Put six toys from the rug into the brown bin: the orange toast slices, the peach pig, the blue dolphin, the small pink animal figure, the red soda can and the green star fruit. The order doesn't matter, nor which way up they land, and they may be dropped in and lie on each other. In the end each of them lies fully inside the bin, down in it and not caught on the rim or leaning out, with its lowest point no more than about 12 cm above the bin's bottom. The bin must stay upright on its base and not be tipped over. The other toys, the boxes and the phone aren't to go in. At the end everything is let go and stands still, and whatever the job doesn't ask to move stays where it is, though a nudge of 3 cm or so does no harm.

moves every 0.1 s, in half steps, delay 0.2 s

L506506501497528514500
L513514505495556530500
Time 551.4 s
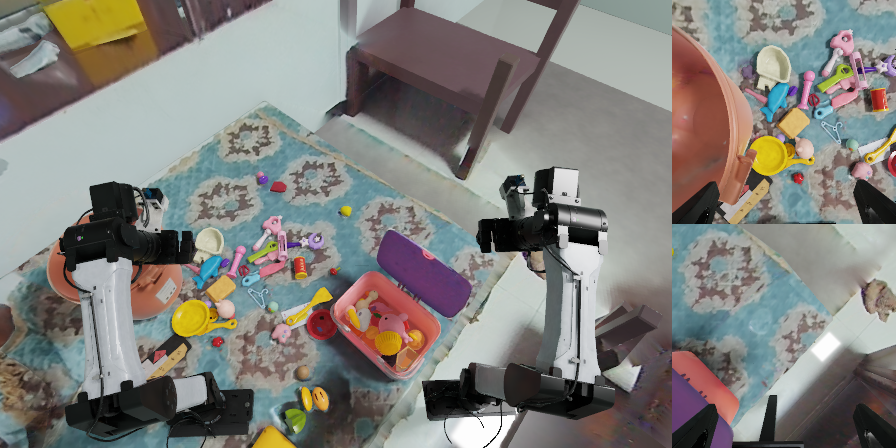C557 R587672353498590544600500505095 L407673347498589545600500503095

L523530508488588540500
L533544508481608549500
L533562506476614547500
L534570503472614546500
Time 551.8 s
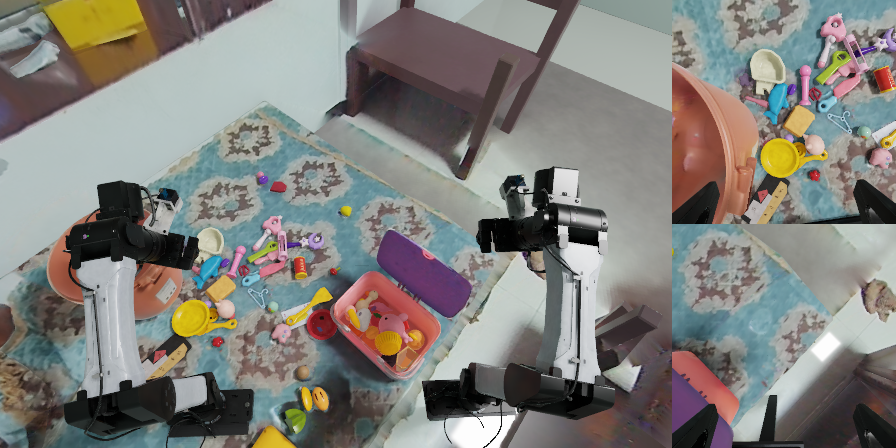C557 R587672353498590544600500505095 L409674348499590543597512477095

L530578495468612544500
L527582492467610541500
L522592485462608536493
L519598480459606531493
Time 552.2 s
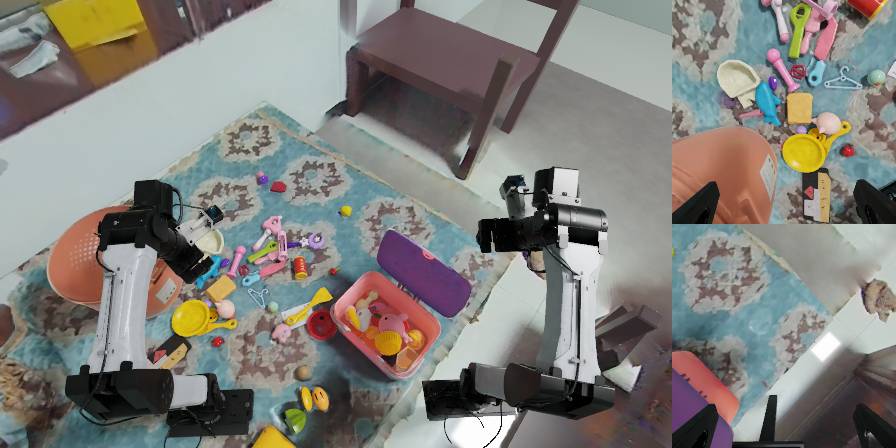C557 R587672353498590544600500505095 L416684350500595530565523428095

L516608477458604526492
L517614475457602522500
L513622472461588517494
L513626474464574511500
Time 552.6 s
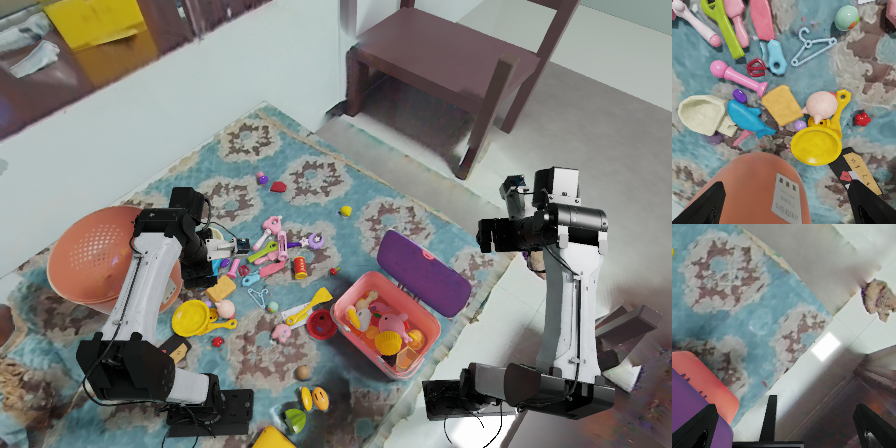C557 R587672353498590544600500505095 L421703349495600509512509401084

L507600465472538505500
L502572459477510502500
L500536469485498500500
L500516477490498499500
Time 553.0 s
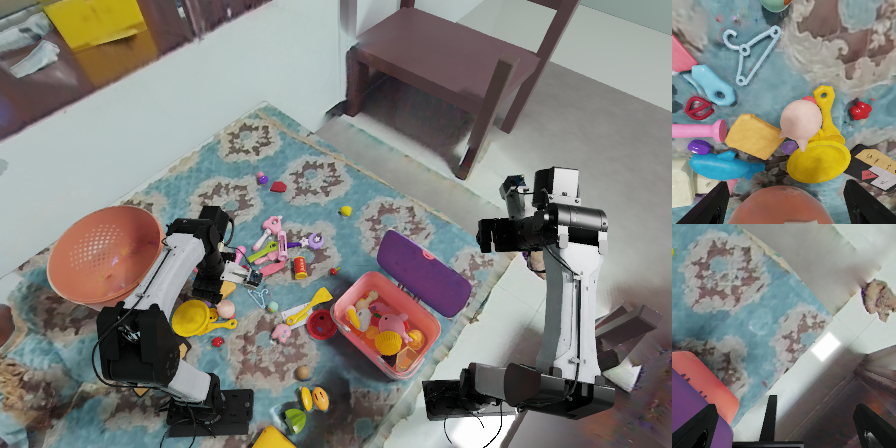C557 R587672353498590544600500505095 L423720345492599494486493401081

L501508482492498500500
L501506480490498499500
L500506477490498499500
L500506475490498499500
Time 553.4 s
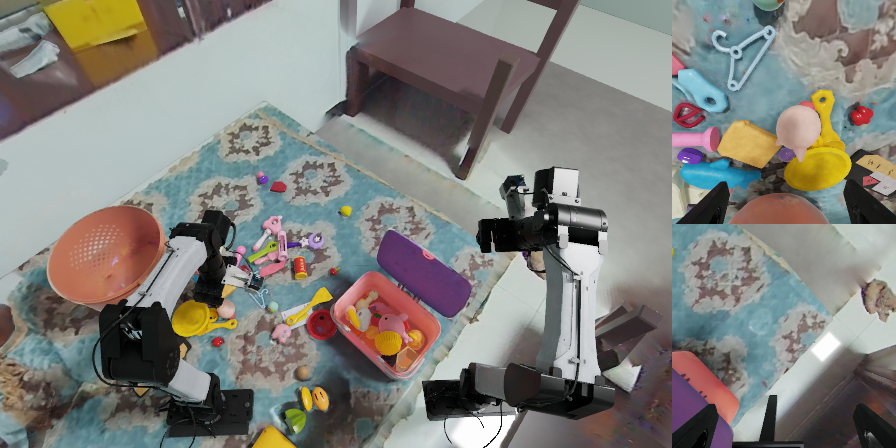C557 R587672353498590544600500505095 L423721345492600495486494401081

L500506475490498499500
L501504480490498499500
L502500486494498500500
L502500492
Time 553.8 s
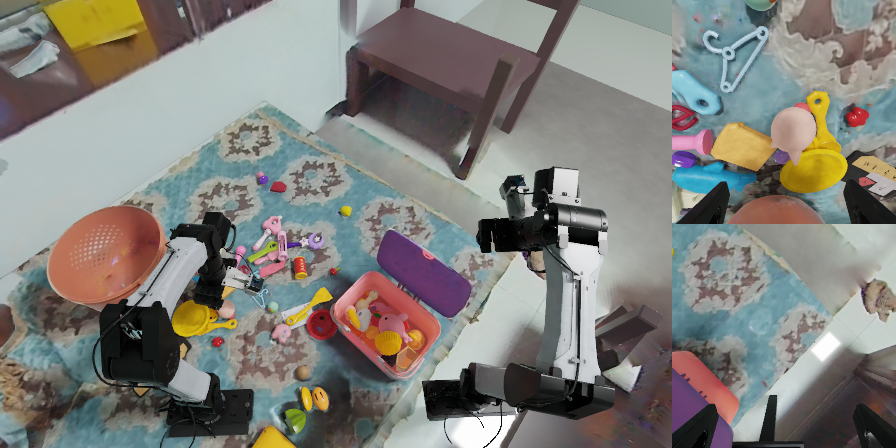C557 R587672353498590544600500505095 L423722343491599492487491401081

hold
hold
hold
hold
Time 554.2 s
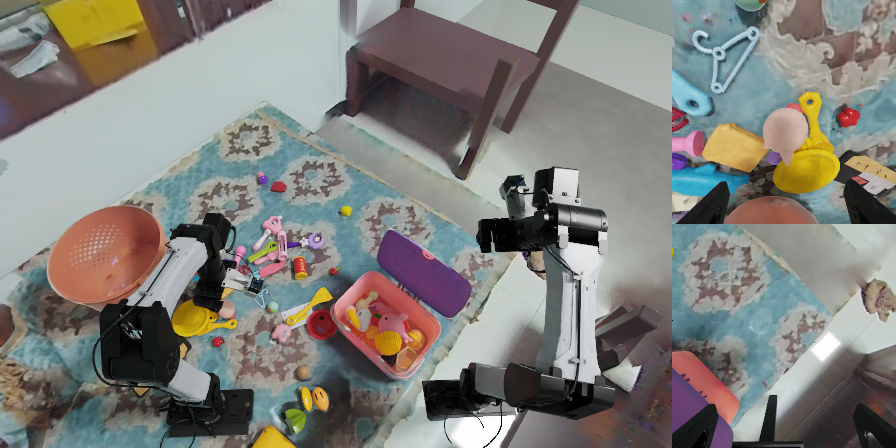C557 R587672353498590544600500505095 L423722342491599490488489401081

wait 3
L500518515508502500500
L499534529515502500500
L497560528516502500500
L495576530516502500500
L491576518513502499500
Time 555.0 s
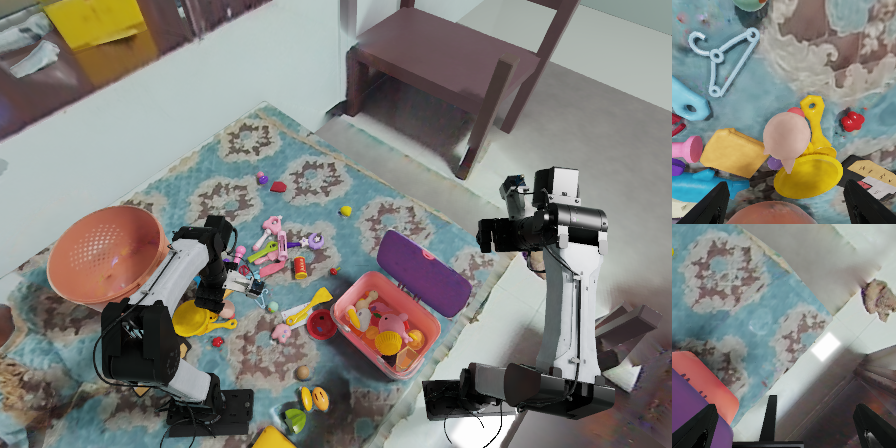C557 R587672353498590544600500505095 L423727342491599491488490401081

L493568513508502500500
L492548508506502500500
L492534506504502501500
L492522500502502500500
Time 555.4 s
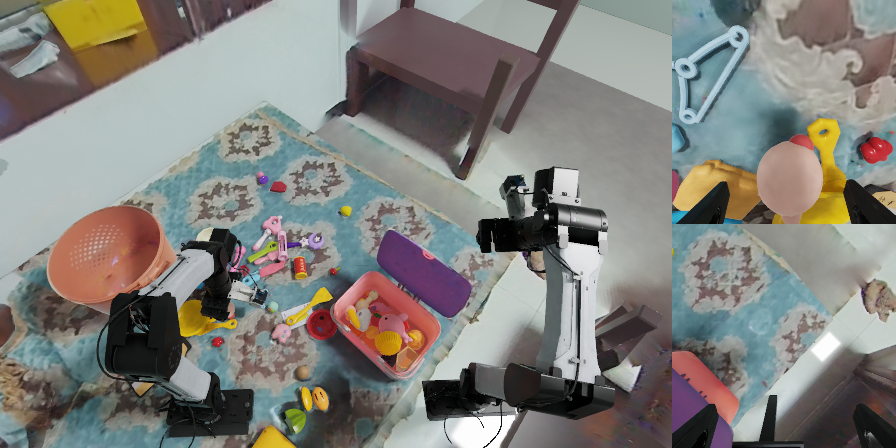C557 R587672353498590544600500505095 L423737340491599491487490401081

L493516494500502500500
L493510496500502500460
L494506500502502500460
L494502507502502500460
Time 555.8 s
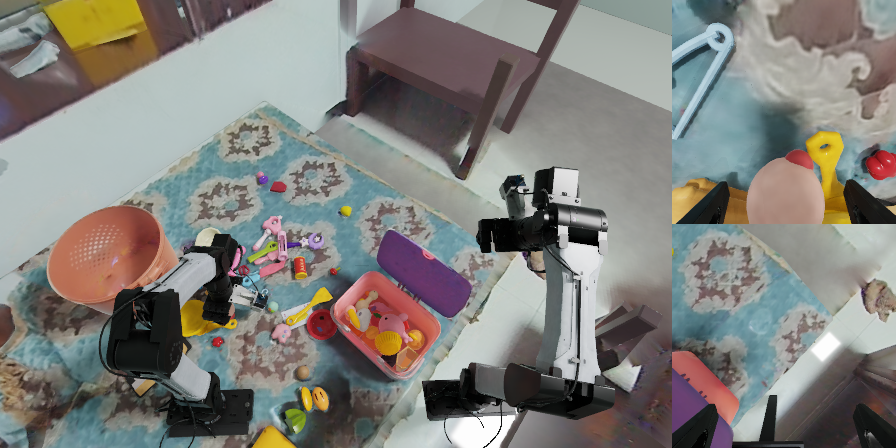C557 R587672353498590544600500505095 L423741339491599489488488401062

L494502507502502500460
L494502507502502500460
L494502507502502500460
L492462482492500500490
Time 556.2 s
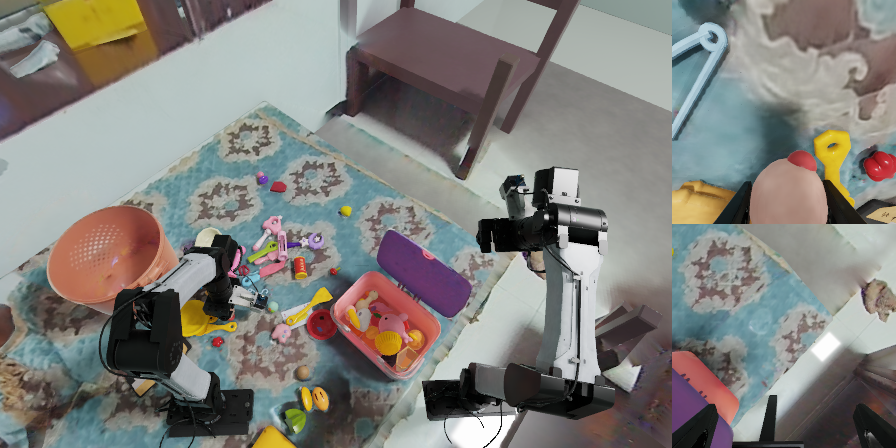C557 R587672353498590544600500505095 L423741339491599489488488401049

L492420457479498501490
L499366463486492498490
L506326475497486497490
L508308492521472491490
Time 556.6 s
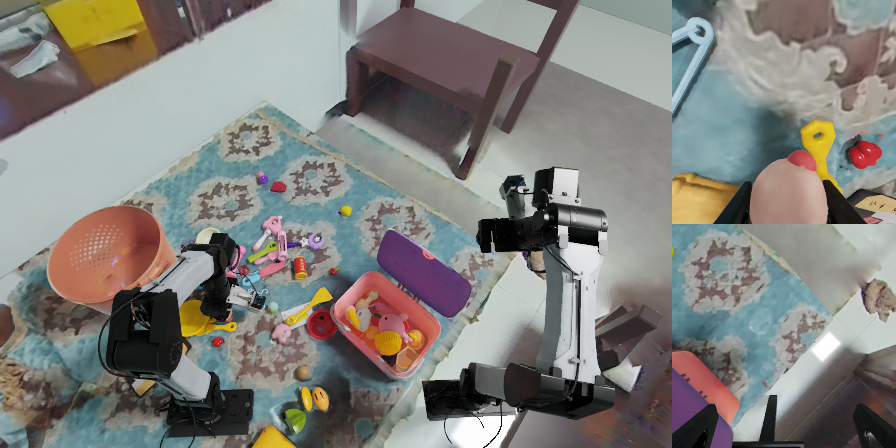C557 R587672353498590544600500505095 L422734337491598484488483402049

L507310498535460486490
L499316498548450481490
L491320502557444479490
L468322511563434481490
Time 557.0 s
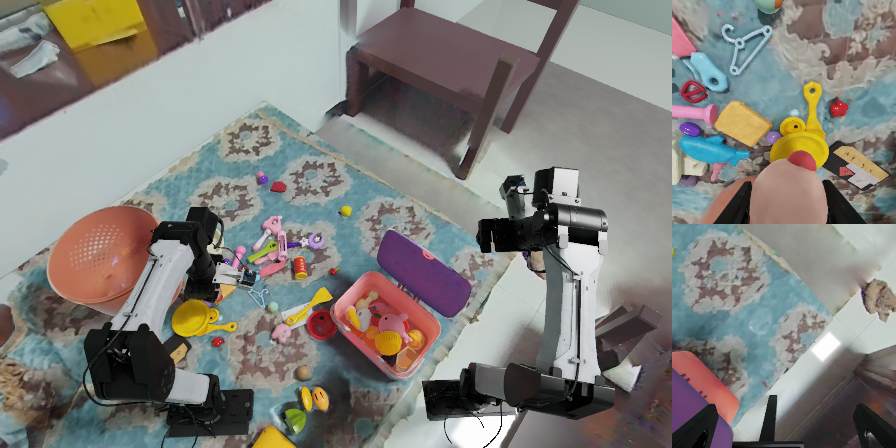C557 R587672353498590544600500505095 L421708341496600501499501400049

L450324518567428482490
L416342530566416486490
L391360538561410489490
L364404542546404489490
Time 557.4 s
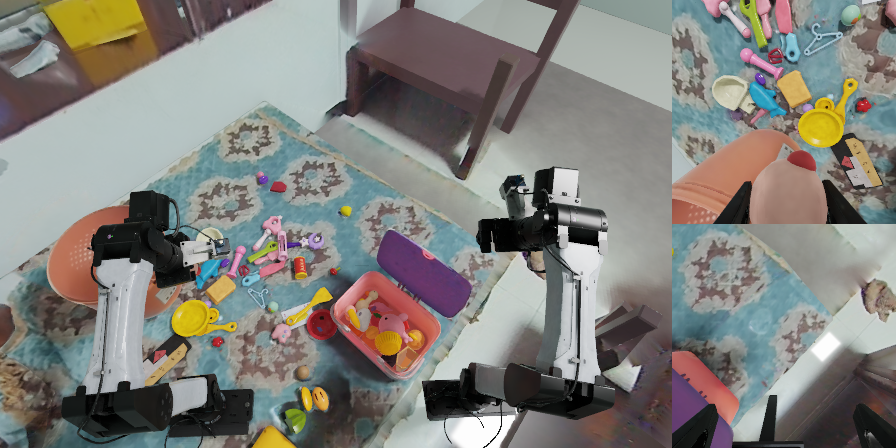C557 R587672353498590544600500505095 L413679343496594533532533411049

L346438547535404490490
L342500546517410484490
L345540543503416478490
L367568534496430476490
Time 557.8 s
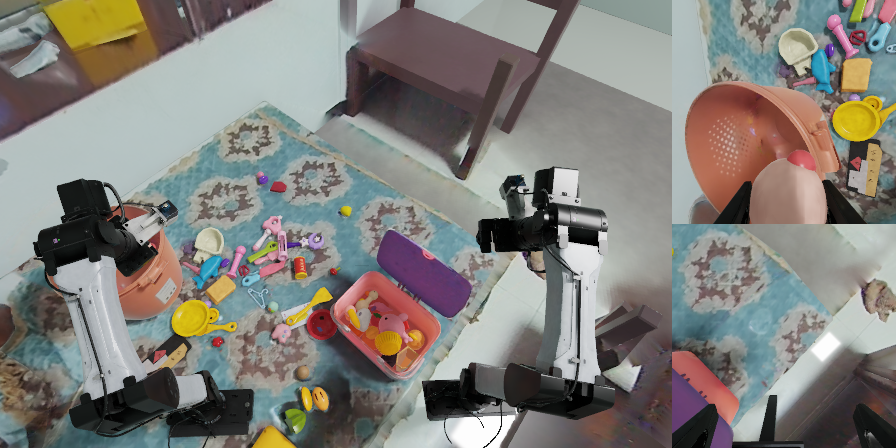C557 R587672353498590544600500505095 L387668347479588542574542448049

L387578529493440478490
L425554520497462487490
L451528514499480496490
L474498512506492501490
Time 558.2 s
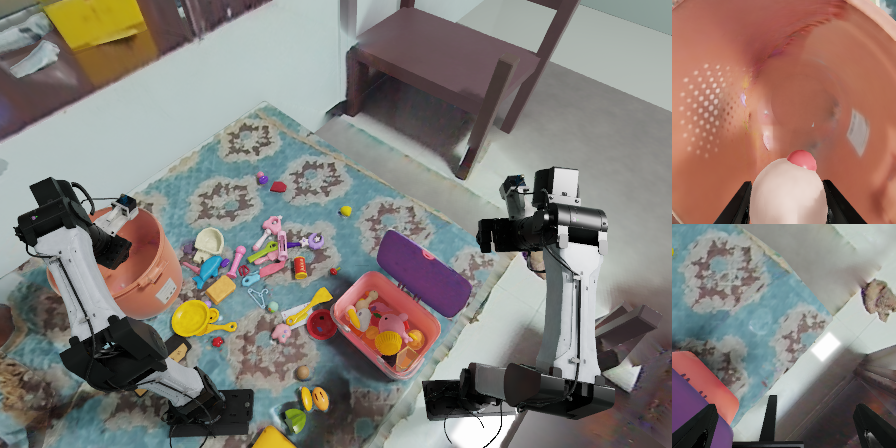C557 R587672353498590544600500505095 L368685350482595525593525472049

L487484511509496506490
L489478512511496507490
L491478512511496507490
L493478513509496506490
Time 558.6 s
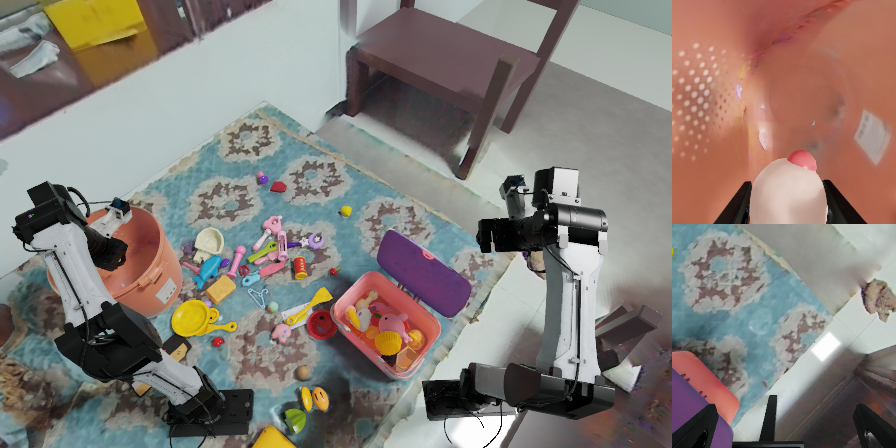C557 R587672353498590544600500505095 L366687350483596522594523473049

L493478513509496506490
L493480511509498506490
L494486507507498504490
L499490504
L500492500
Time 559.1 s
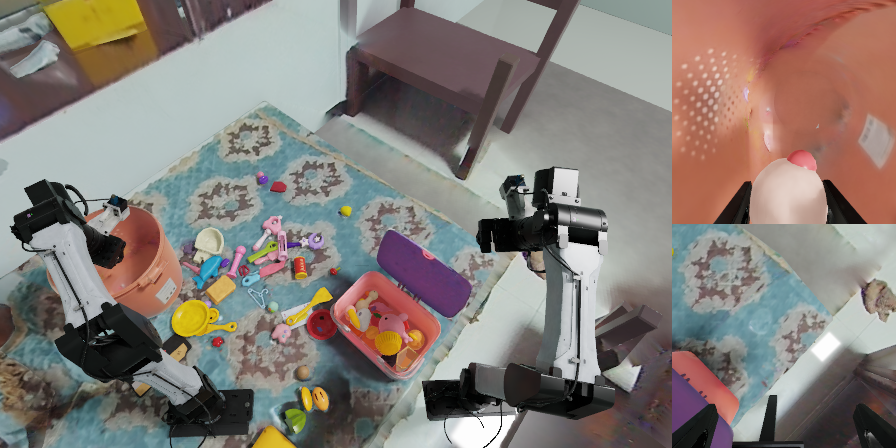C557 R587672353498590544600500505095 L365686351481595525594525475049

L502492500
L502494499
L502494499
L502496499
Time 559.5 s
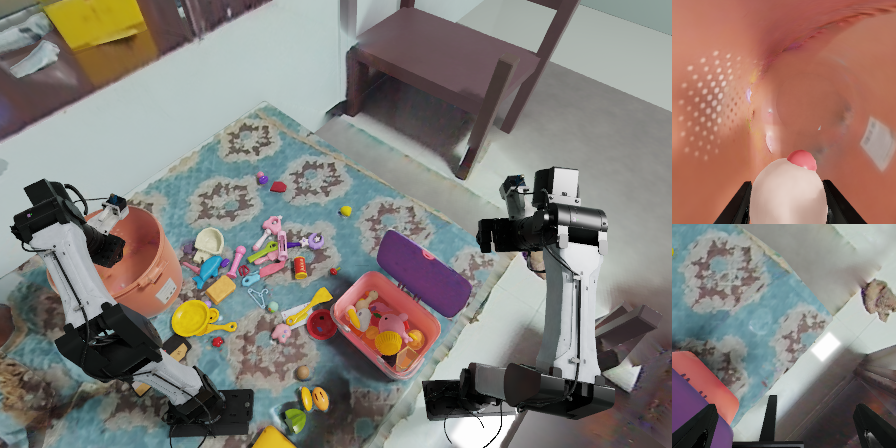C557 R587672353498590544600500505095 L364685351481595526594526476049

L502496499
hold
hold
hold
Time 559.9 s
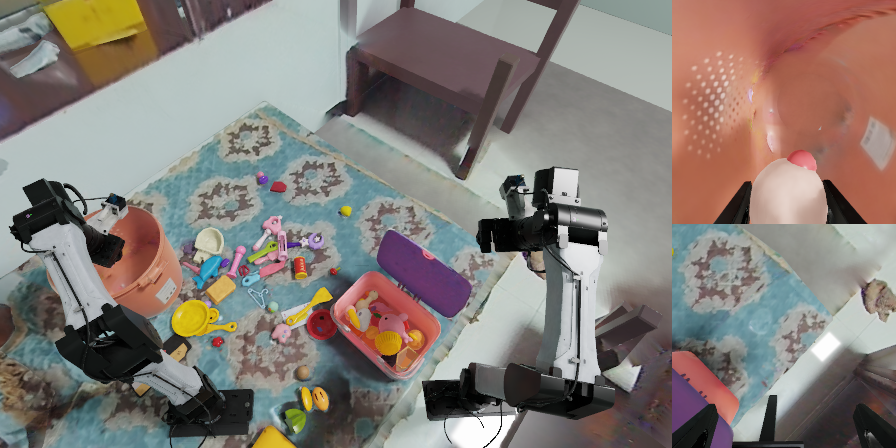C557 R587672353498590544600500505095 L364684351480594526593526476049

hold
L502498500500502500533
L504496501500502502533
L514470510508504508528
L522444518517504515500
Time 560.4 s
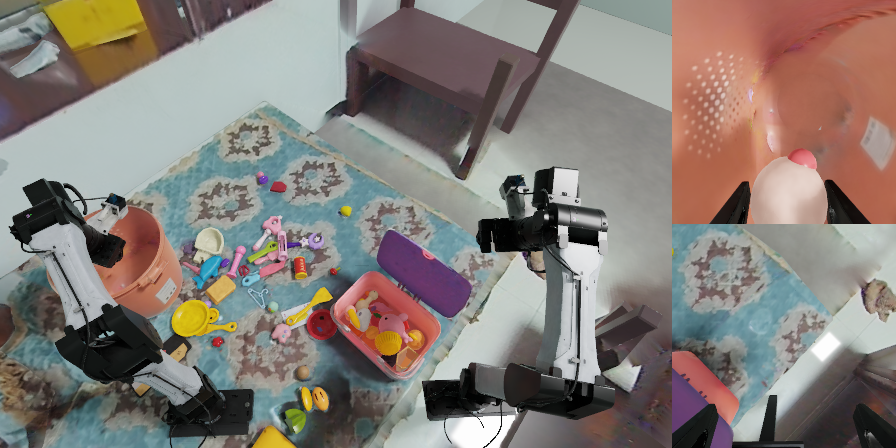C557 R587672353498590544600500505095 L364684351480594526593526476079

L551404527529512524500
L574376535538516530500
L596398535532524527500
L605432535522528518500
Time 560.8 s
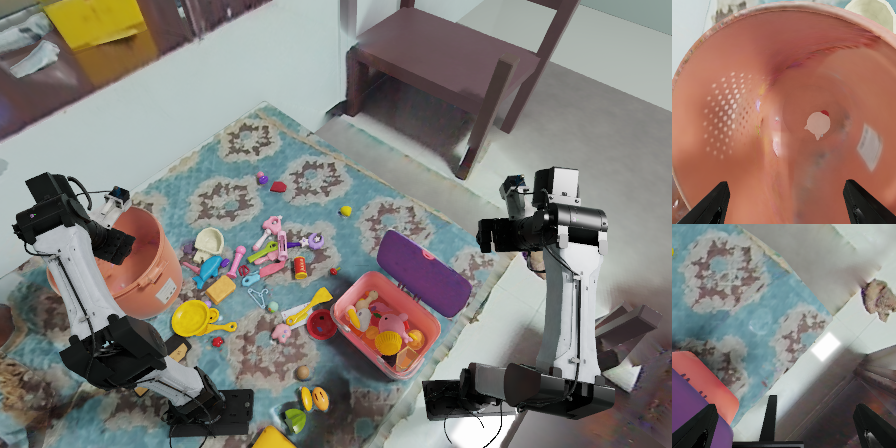C557 R587672353498590544600500505095 L370675354476590536590535474080

L614506531500530508500
L622562533481532501500
L620616524466528497500
L608638515458522495500
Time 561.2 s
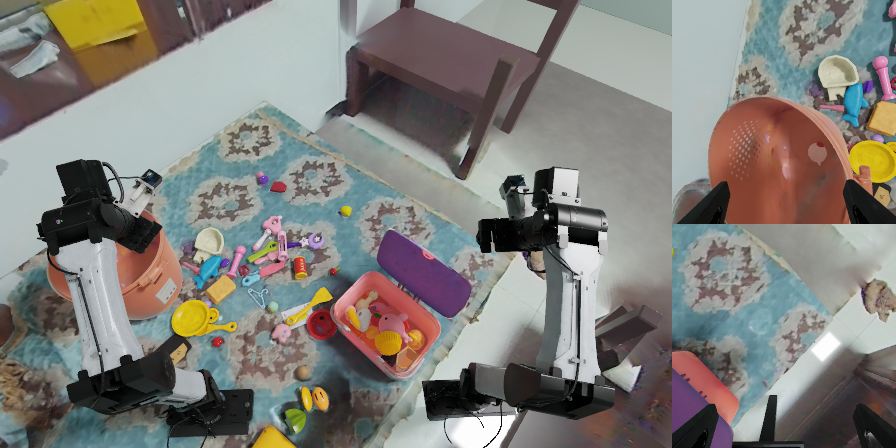C557 R587672353498590544600500505095 L391663359477582553580547462080

L583660507453510496500
L565670502451500498500
L542684498451490498500
L526688494453484498500
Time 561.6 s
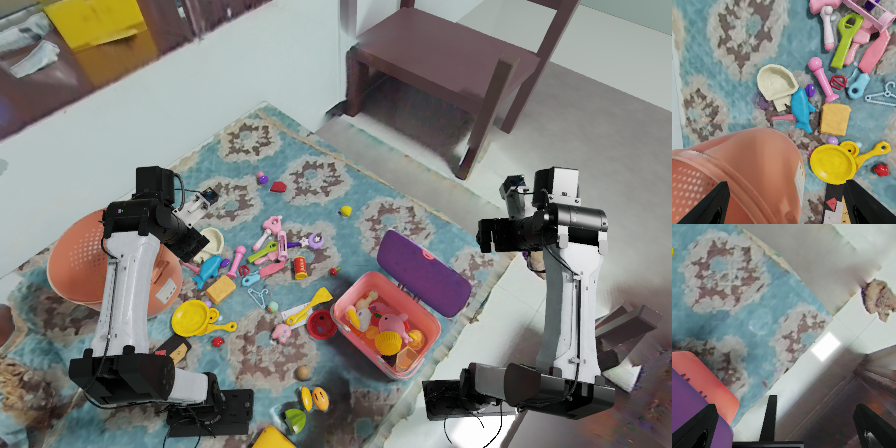C557 R587672353498590544600500505095 L413686361489593535573531440080

L505680487461482500500
L496670484467482502500
L489628477472490503500
L488592468474496504500
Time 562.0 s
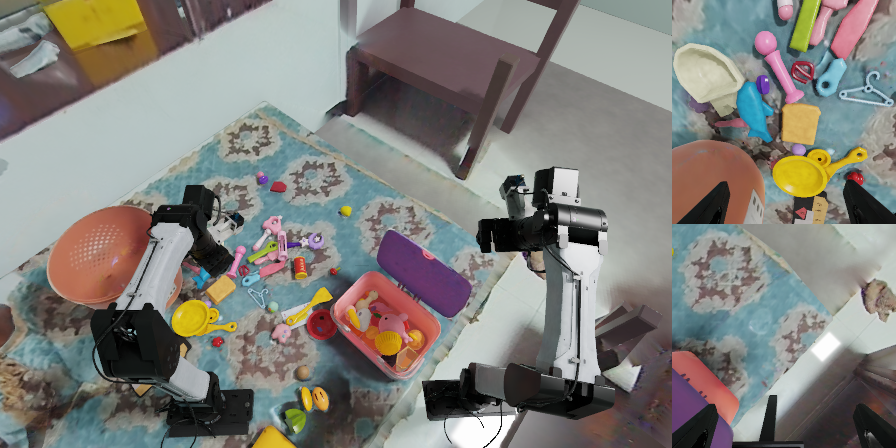C557 R587672353498590544600500505095 L417714358490599511578515439080

L489552477483500504500
L490534481487500503500
L489528485489500503500
L490528483489500503500
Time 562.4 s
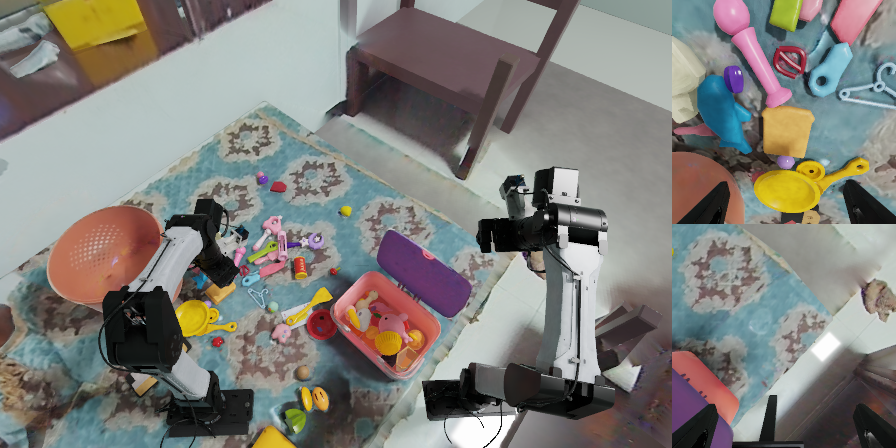C557 R587672353498590544600500505095 L417722357490599506578511439080

L490528481486500505500
L491526479486500505500
L492522482489500503500
L493514486491500502500
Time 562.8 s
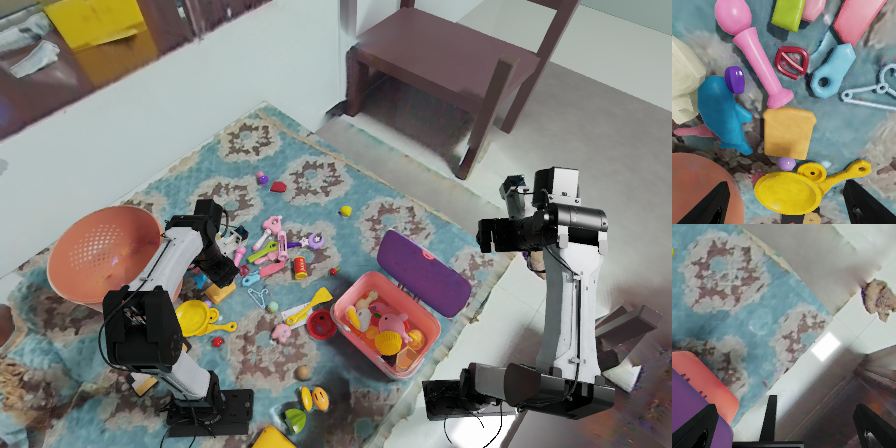C557 R587672353498590544600500505095 L416724356490599504579511439080

L496506493
L499502496
hold
hold
